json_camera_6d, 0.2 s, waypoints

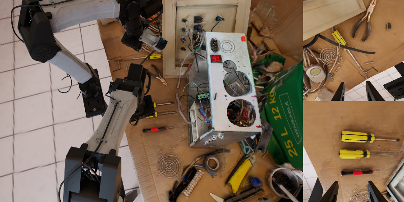R -27 49 763, 19 32 93, 95 -29 -10, 47. L -49 -216 796, 8 24 97, -43 88 -18, 35. Camera 817, 0 -35 -94
{"right": {"position": [-0.027, 0.049, 0.763], "rotation": [-0.237, -0.902, 0.362, 0.952, -0.290, -0.099], "gripper": 0.047}, "left": {"position": [-0.049, -0.216, 0.796], "rotation": [0.899, 0.403, -0.174, -0.431, 0.884, -0.180], "gripper": 0.035}}

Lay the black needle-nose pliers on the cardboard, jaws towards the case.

{"right": {"position": [-0.027, 0.043, 0.762], "rotation": [-0.720, -0.605, 0.340, 0.670, -0.734, 0.111], "gripper": 0.048}, "left": {"position": [-0.032, -0.189, 0.819], "rotation": [0.783, 0.588, -0.204, -0.621, 0.758, -0.198], "gripper": 0.035}}
